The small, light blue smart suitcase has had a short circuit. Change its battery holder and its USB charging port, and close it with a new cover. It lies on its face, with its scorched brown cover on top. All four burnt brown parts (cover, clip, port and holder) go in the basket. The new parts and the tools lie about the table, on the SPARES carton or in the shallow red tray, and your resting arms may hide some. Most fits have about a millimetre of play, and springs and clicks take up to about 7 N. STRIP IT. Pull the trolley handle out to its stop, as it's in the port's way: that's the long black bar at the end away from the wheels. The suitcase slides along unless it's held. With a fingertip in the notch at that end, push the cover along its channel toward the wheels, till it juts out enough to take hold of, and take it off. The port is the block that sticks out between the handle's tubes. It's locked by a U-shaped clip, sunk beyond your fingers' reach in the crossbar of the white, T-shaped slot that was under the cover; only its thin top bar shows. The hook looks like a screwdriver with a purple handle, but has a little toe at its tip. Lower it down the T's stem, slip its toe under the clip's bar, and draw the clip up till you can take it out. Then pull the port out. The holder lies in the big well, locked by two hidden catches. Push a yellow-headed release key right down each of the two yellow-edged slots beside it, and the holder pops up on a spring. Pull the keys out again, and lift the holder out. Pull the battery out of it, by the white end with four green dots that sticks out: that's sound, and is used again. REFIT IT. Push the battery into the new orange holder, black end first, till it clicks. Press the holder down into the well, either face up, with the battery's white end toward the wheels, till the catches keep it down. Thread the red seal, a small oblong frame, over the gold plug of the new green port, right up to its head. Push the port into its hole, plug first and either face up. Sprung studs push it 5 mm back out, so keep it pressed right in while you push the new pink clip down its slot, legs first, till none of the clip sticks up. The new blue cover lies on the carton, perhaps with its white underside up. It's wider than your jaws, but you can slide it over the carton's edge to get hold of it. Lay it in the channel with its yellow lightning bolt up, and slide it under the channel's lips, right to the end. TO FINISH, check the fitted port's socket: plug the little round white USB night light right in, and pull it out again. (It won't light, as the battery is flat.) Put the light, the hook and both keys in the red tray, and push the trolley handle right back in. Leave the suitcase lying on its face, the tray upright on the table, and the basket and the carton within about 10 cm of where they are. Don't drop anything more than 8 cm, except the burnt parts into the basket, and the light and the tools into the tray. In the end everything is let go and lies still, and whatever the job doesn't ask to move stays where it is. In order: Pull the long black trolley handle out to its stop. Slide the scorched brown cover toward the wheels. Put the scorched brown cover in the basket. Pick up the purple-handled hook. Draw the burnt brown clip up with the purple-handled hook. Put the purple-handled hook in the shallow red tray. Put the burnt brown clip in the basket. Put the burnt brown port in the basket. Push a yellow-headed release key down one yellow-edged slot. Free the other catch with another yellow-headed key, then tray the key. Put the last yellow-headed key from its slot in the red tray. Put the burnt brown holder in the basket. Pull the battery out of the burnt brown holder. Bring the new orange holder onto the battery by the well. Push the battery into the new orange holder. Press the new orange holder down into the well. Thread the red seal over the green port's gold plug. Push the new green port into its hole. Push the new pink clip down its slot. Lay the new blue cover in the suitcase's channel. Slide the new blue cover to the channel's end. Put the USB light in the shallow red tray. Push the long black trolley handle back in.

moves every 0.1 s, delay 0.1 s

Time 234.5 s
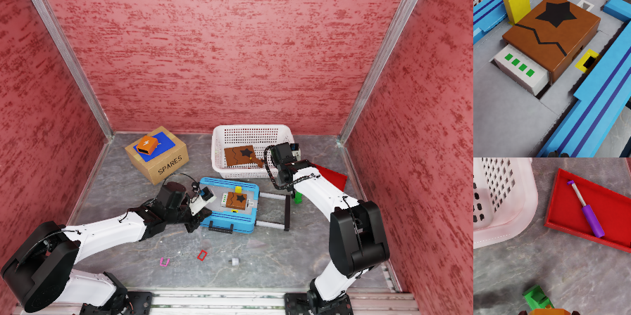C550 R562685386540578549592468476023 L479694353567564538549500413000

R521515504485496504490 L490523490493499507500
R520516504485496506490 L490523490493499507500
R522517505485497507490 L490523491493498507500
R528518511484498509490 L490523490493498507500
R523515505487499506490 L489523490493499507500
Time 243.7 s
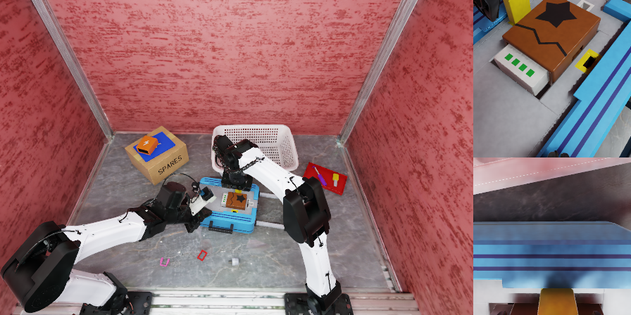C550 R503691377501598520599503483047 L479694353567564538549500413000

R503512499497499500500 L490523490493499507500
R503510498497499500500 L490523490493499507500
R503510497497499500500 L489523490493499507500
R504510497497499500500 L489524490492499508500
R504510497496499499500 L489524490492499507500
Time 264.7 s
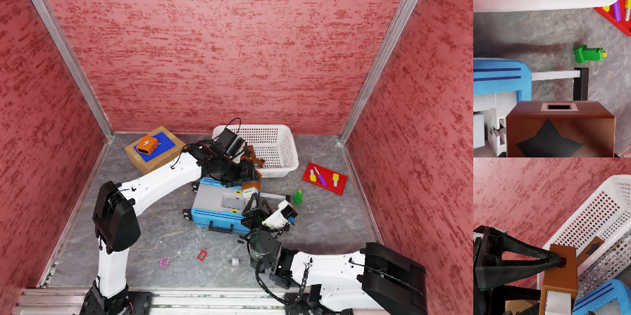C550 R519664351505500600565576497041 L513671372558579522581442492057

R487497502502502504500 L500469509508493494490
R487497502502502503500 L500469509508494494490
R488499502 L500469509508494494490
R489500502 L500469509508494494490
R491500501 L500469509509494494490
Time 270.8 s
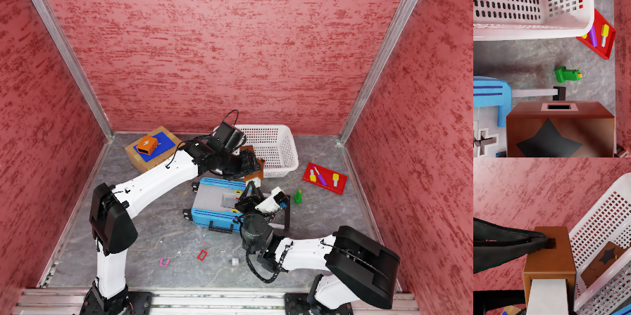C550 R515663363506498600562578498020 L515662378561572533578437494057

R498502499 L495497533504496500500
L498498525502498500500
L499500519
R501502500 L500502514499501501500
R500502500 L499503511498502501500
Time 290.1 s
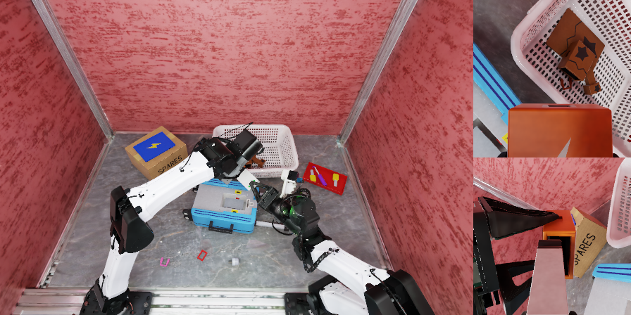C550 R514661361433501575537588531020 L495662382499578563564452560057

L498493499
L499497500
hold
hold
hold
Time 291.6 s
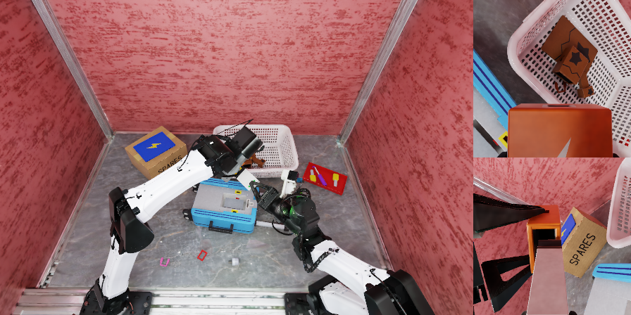C550 R514661361433501575537588531020 L495658382499576565563450560057

L500506501
L500507501
L500507501
L500506501
L500506501
L500504501
L500502501
hold
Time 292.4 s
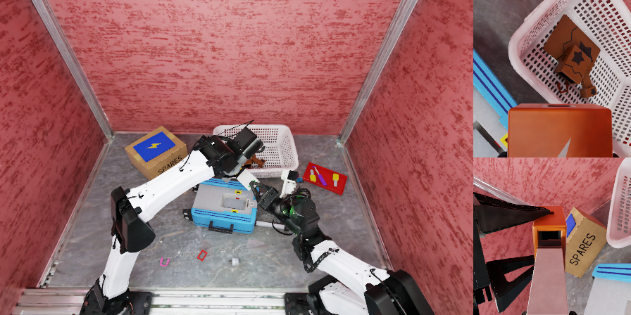C550 R514661361433501575537588531020 L496659382498577564564451560057

hold
hold
hold
hold
hold
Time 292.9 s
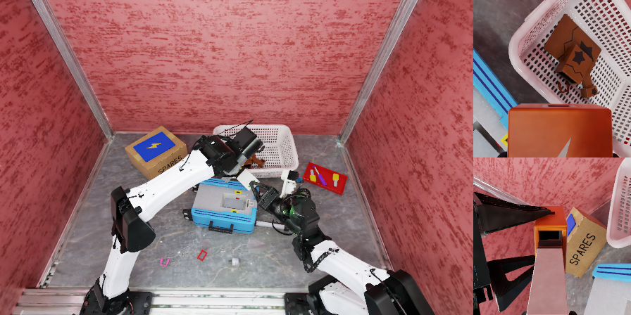C550 R514661361433501575537588531020 L495659382499577564564451560057

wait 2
L500499502502502501490
L501498505504504502490
L501498506504504502490
L500496505504503501490
L500492503504502500490
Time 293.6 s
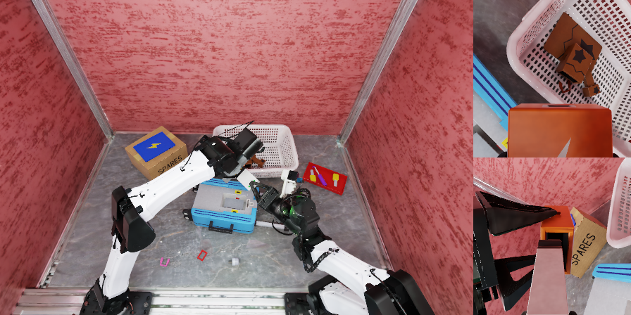C550 R514661361433501575537588531020 L496661383499576565567453557057

L499493502503501500490
L498493501
L498493501
L498493501
L498493500
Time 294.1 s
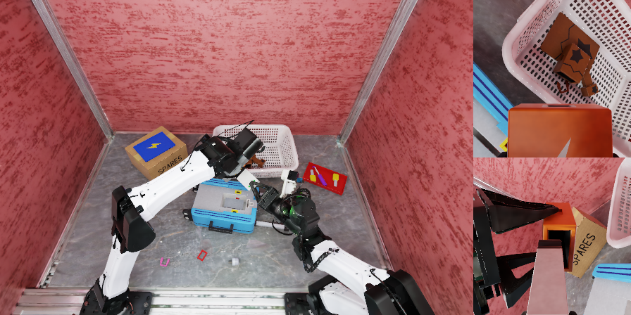C550 R514661361433501575537588531020 L497661384499576565568453556057

L497492500
L497492500
L498492500
L499495500
hold
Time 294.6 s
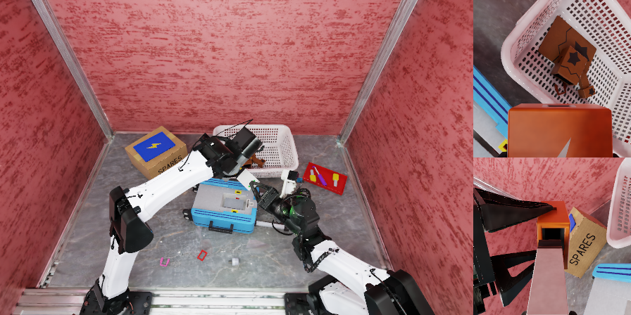C550 R514661361433501575537588531020 L496659384500575566568451555057

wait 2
L502500497
L502500494
L502500494
L502500495
L500501496
L501502496
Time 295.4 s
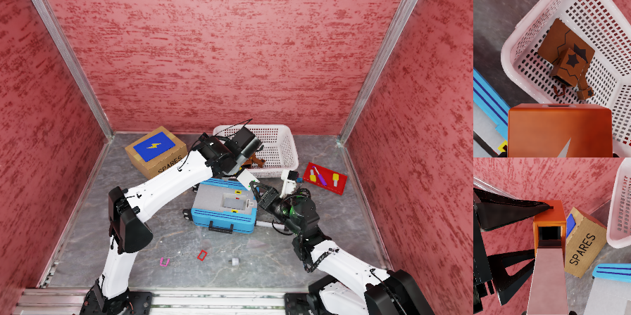C550 R514661361433501575537588531020 L496659384499574567568451555057

L501502496
L501502496
L501502496
L500502497
L500502497
L499502498
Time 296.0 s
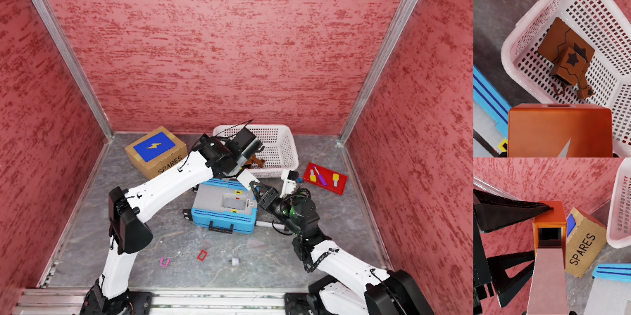C550 R514661361433501575537588531020 L496659383499574567567451555057

L499501499
hold
hold
hold
L500501497499497499490
L500501495498495498490
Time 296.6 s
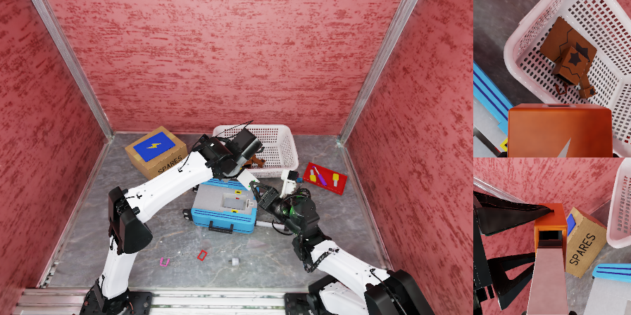C550 R514661361433501575537588531020 L495659383499575566567451556057

L500501495498496498490
L502500498499497498490
L502502501
L502501502
L503501502
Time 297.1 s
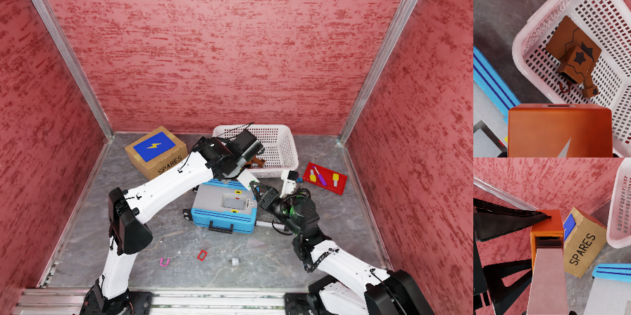C550 R514661361433501575537588531020 L495659381498576565564451559057

L503501502
L503502502
L502504502
L502505501
L502507501
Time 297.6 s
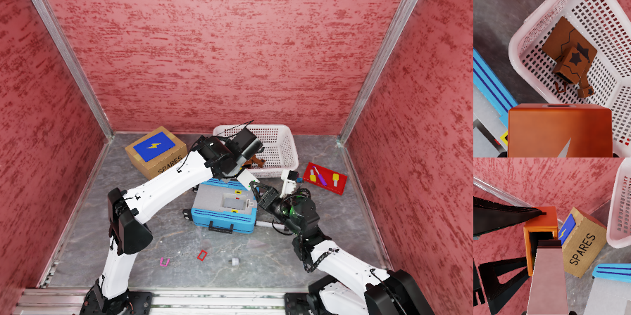C550 R514661361433501575537588531020 L495657381499575566563450559057

L501507501
L501506501
L500503500
hold
hold
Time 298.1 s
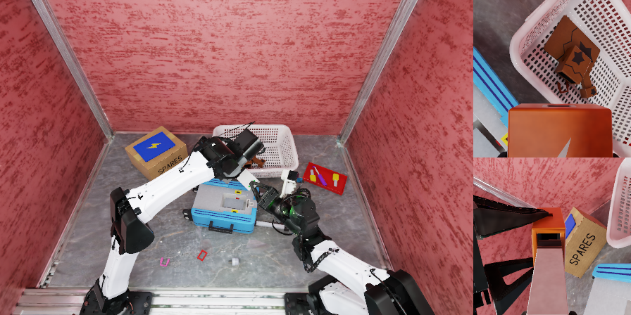C550 R514661361433501575537588531020 L496659381498576565564451559057

hold
L501501499
L502501497
L503501496500501500490
L505501495500502500490
L505501495
L506501494500502500490
L505501495
L504501496
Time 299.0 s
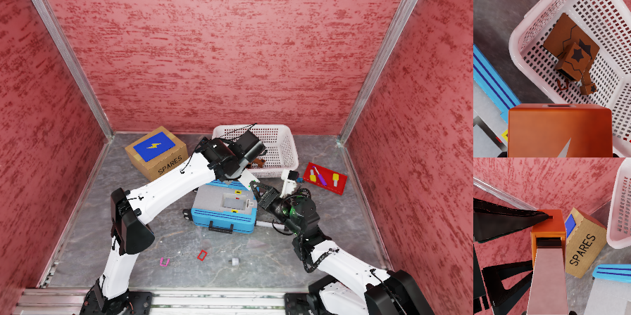C550 R515660361434501575537587532020 L497659380498575566565451558057

L504502496
L504502496
L504501497
L502501498
hold
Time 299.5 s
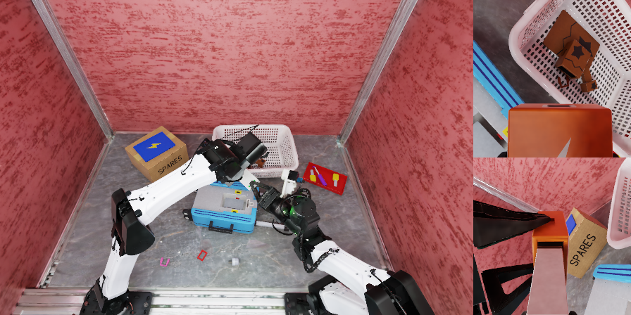C550 R515660361434501575537588531020 L498659379498576565565451558057

hold
L501497500
R499498500 L501496500
R499498500 L501496500
R500498500501500501508 L504497495
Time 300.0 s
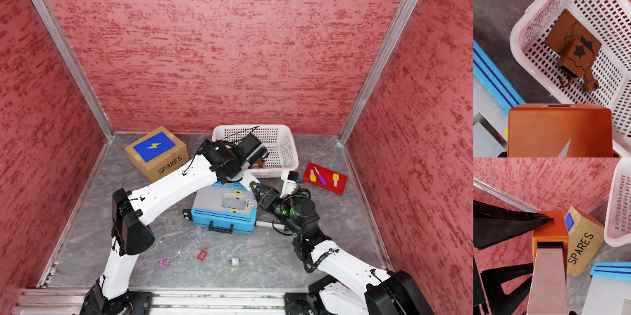C550 R515661361434502575537588530020 L498660379498576565566452558057

R500497501 L508497491
R500497500 L510497488500499499490
R499498500 L511497487
L508498490
R500502500 L503503495499497501490
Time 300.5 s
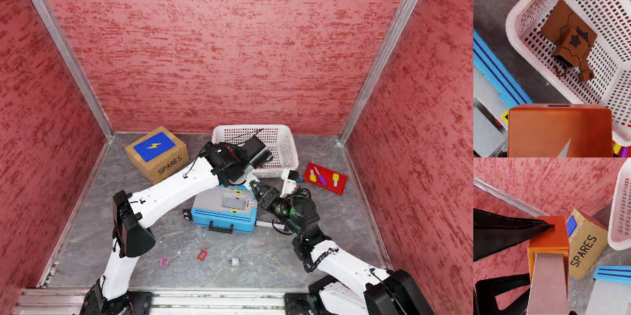C550 R515659361434499575536587533020 L501658375502576565565449557057

R500505500 L503506496499497502490
R500506500 L505507494499497502490
R500506500 L507507492499498502490
R500505500 L507506492500498502490
R500505500 L506506494
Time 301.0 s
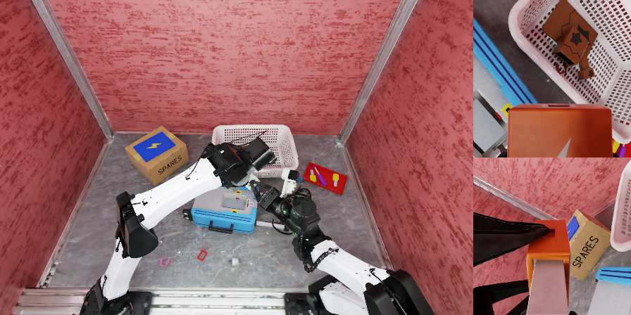C550 R514660361433499574536587533020 L502658373500576565564450559057

R500504500 L504505497
R501503500 L502504499
R501503500 L502504501
R501503500 L502503501
R500502500 L502503501
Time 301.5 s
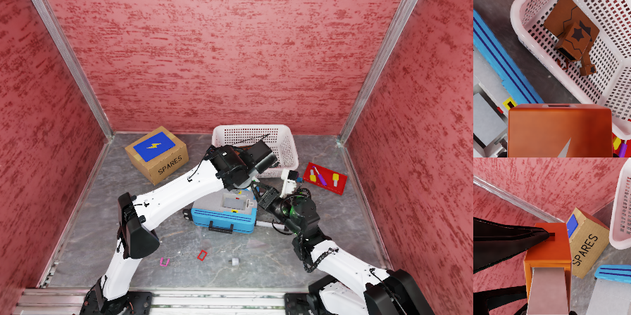C550 R514660361433500574536588532020 L503659372500577564564451559057

L501502501
hold
hold
R500499500501500500514 L500499501
R500499500500500500511 L500499501
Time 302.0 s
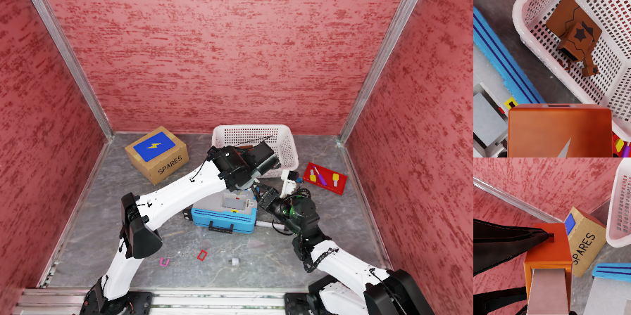C550 R514661361433501575537588531025 L504660372499576564564451560057

R500499501500500500506 L500500500
L499500500500500500490
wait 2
L494500505
L491500509
L489500511499501501490
L489498509
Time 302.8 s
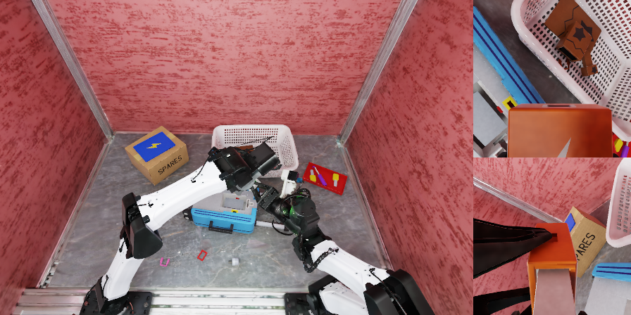C550 R514661361433502575537588531031 L504661373498576565564451560057

L489496509
L491496506
R500498500 L491496505
R500497500 L490494506500501499490
R500497500 L489493506
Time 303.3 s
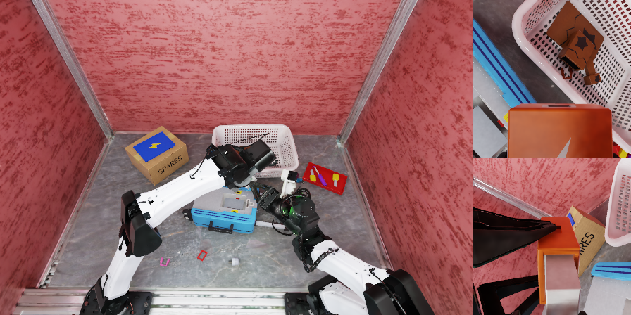C550 R514661361433502575537588530031 L501662376496576565564453560057

R500497500 L490490505
R500497500 L492488502
R500497500 L494486500500502497490
R500497500 L495486499500502497490
R500498500 L495486498500502497490
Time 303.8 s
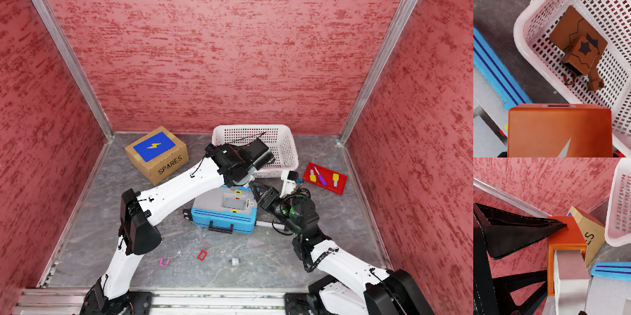C550 R514661361433502575537588530031 L500663378495576565565453560057

L495486498500502497490
L495488498500501497490
L497492499
hold
L501504500
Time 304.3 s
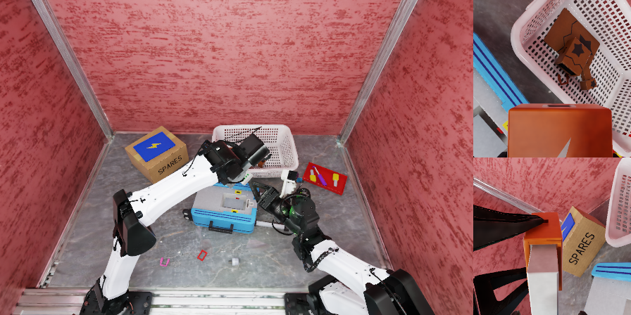C550 R514661361433502575537588530031 L498659378498576565564451559057

L501505500
L501504500
L501504501
L500504501
L501504501
L501504501
L501504501
L501504501
L500503501
L500503501
L500503500
L500503500
hold
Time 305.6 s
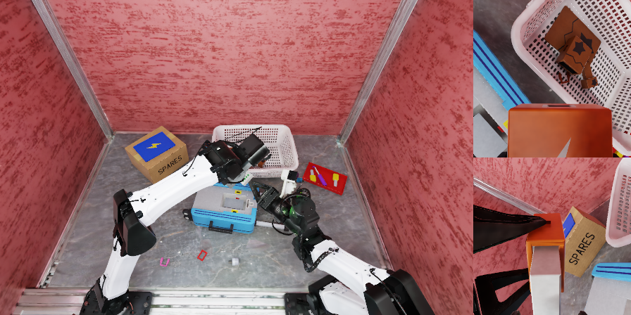C550 R514661361433502575537588531031 L499659377498576565564451559057

hold
R500499500500500500469
R500499500500500500469
R500499500500500500487
hold
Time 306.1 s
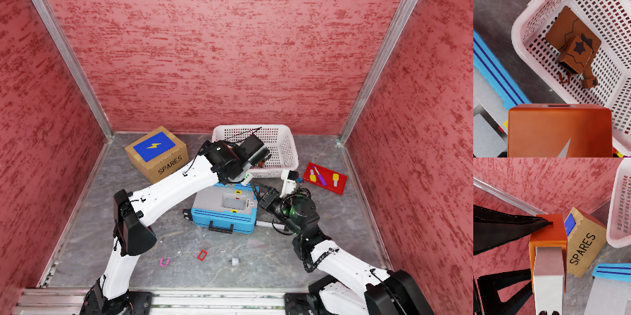C550 R514661361433501575536588531000 L499660377498576565564451559057

hold
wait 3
L504499497
L508499493
R499501501 L511499489
L512497488
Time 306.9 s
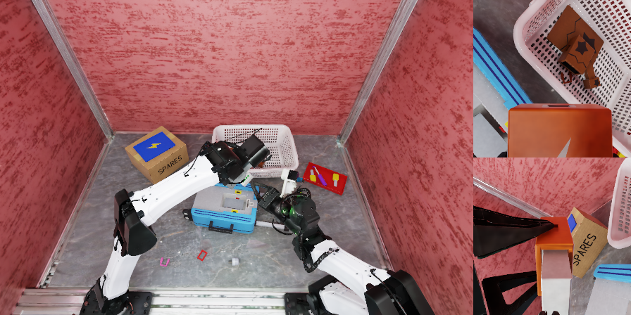C550 R514660361433501575536588531000 L499661377498577564564452560057

L513495486500501499490
R499502501 L511493487500502499490
R499503501 L509495488499502499490
R499502501 L513496486499503498490
R499503501 L513496486499504498490
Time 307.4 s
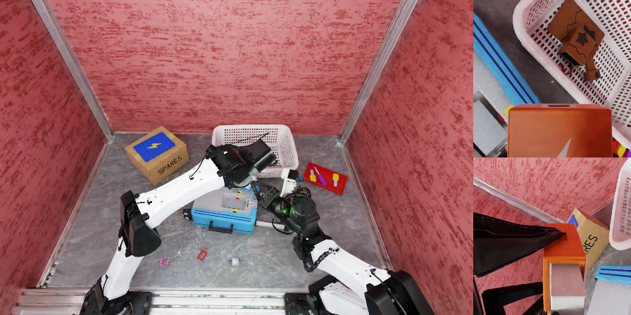C550 R514660361433501575536588532000 L502661375498577564563452561057

R499503501 L515496484498505497490
R499502501 L518497483497505496490
R499503500 L520497481497506496490
R500502500 L520497481497506496490
L521497480496506495490
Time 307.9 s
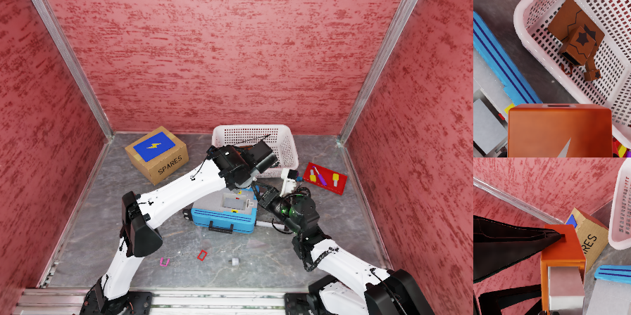C550 R514660362433501575537588531000 L504661373498577564564452560057

L518497483496505495490
L520497482496506495490
L520497482496506495490
L520497482496506495490
L519497482496506494490
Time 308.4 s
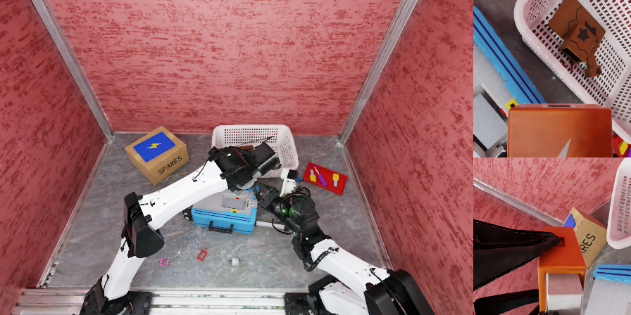C550 R514660362434502575537588531000 L504662373497577564564453560057

L519496482497506494490
L520496482497507494490
L520496482497507494490
L518496483497506494490
L518496484497506494490
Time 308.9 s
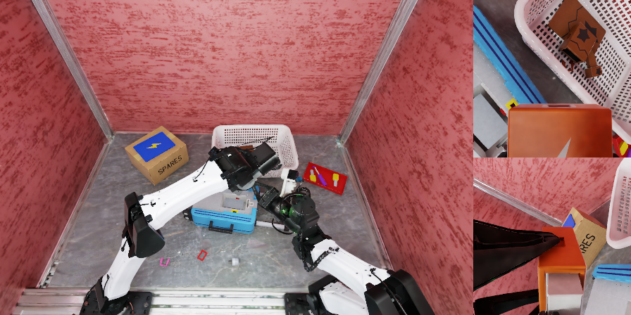C550 R514660362434502575537588530000 L504662373497577564564453560057

L514497487497505496490
R500499500 L510498491498503497490
R500499501 L505499495499502498490
L501499499500500500490
R505499496 L499501501500506501490
R509499492500500499500 L497503503501510502490
R514499489500500496500 L497504503502518503490
R518503489499500493500 L497493504505523502490
R522511490496500488500 L499482504508526501490
R525514489494499484500 L501481507509528501490
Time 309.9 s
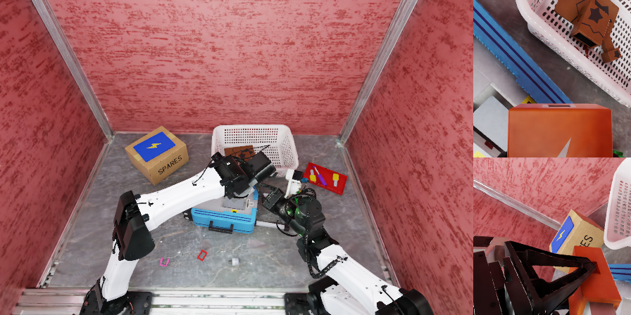C550 R520658359435504576541586530000 L503670370503579561578460547057

R531518487490497480500 L502483508509527501490
R536520485488495478500 L502486509508527501490
R527522485488494482500 L503484509508521500490
R525528482486491487500 L503482508508519499490
R526530479485489491500 L503481507508518499490
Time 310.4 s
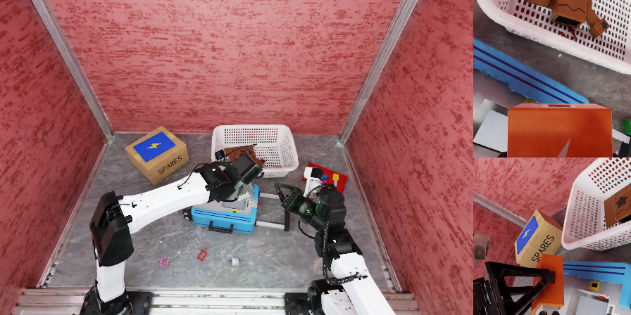C550 R534660357440524576559578522000 L503673371517577561591463521057

R534525479486490494500 L501482505507519499490
R520515481491490497500 L500481506507514498490
R516513479494488503500 L500481506507515498490
R518513478497489507500 L500482506507517499490
R527511482499493509500 L499483505507517499490
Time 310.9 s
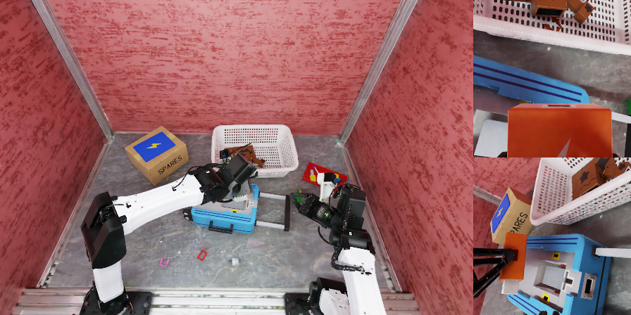C550 R549667353440536571562578512000 L504675370526577558594466502057

R521506483503493511500 L499484505508520500490
R513501483506492512500 L501484504509524500490
R491502489507488508500 L502485504509527500490
R472506495507485503500 L503484504509529500490
R456511499506481500500 L504483504509527500490
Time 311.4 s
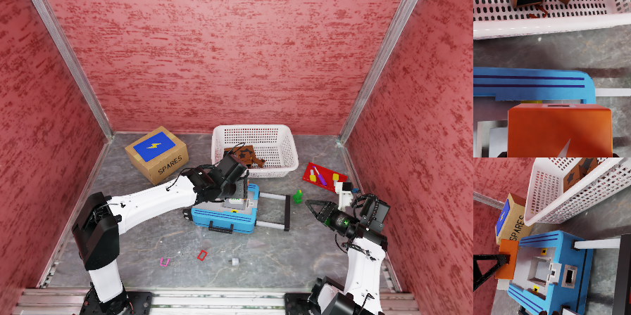C550 R555671351434531569555582516000 L503678370536578551593472477057

R455517503505482498500 L504482503509526499490
R464517507504487497500 L504481502509523499490
R467519510503489496500 L503482502509522498490
R467520511503490495500 L503482503509522498490
R469519511503491495500 L503482503509521498490
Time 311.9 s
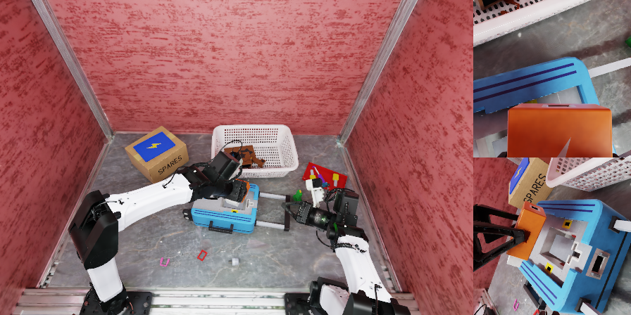C550 R537677352420532551552579532000 L503681369545579542585478452057

R468521511503491494500 L502483503509522499490
R468521511504490494500 L502485502509524499490
R475517509503492495500 L502486502508521498490
R479511510504494496500 L502489502507522499490
R481505511507494496500 L502492501507525501490
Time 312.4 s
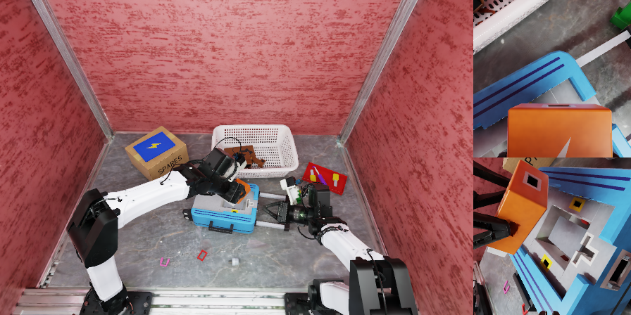C550 R524686354416538538552576538000 L503680369551579535572483432057

R486501509507495498500 L502495500507528502490
R493500506505498499500 L502498500506529503490
R500498505504500500500 L503499500506530503490
R500498503503500500500 L503500499506531503490
R500498502 L502500498506531503490
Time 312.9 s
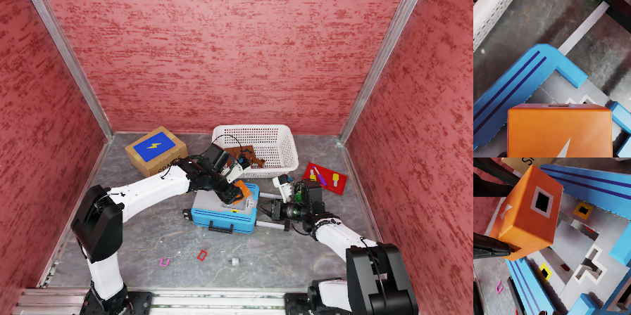C550 R521687356415539536552574543000 L503683368555581522548491413057

R500499502 L501500498505532503490
L500501497505532503490
L500502497504531503490
L499503495504530503490
L498504494503530503490
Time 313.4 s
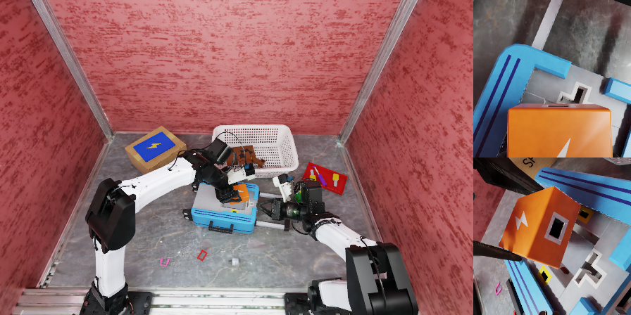C550 R521686356415538537552573545000 L504686368553584507515499401057

L497504494502528503490
L497504494502525502490
L497501495500518500490
L497501495499512499490
L498501497498508498490
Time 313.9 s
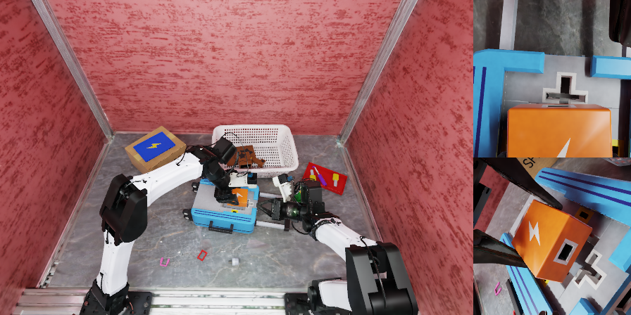C550 R521686357415538537552573545000 L503690367548588498490503401057

L499502498498505497490
L499503499498504497490
L500501499498503496490
L500501499497502496490
L499501499497502496490
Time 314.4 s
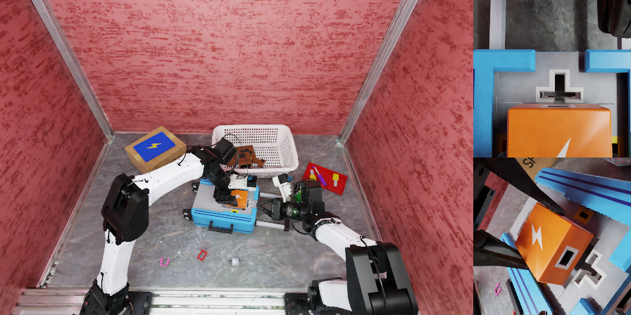C550 R521686357415538537552573545000 L503691366547588497486504401057

L500499499497502496490
L500499500497502497490
L499503499496501497490
L499506499496501498490
L500507499497501499490
